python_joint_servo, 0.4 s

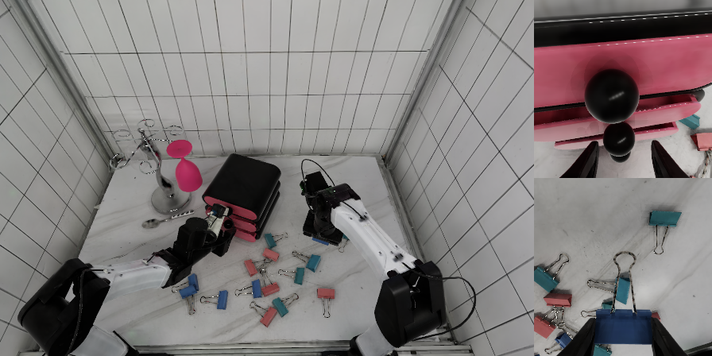R joints 20 91 79 -69 9 42, 302 -220 147, 19 -9 -98, -39 -92 1, 49. L joints -35 90 38 23 -3 -2, 358 65 101, 74 -45 -49, -52 -86 1, 49. Camera -115 -57 901, 65 -1 -76, -1 -100 0
right.servo_j([0.353, 1.583, 1.371, -1.205, 0.163, 0.734])
right.gripper.move(0.049)
left.servo_j([-0.617, 1.575, 0.660, 0.397, -0.060, -0.039])
left.gripper.move(0.049)

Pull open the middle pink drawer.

right.gripper.move(0.005)
left.servo_j([-0.608, 1.651, 0.705, 0.468, -0.063, -0.030])
left.gripper.move(0.047)
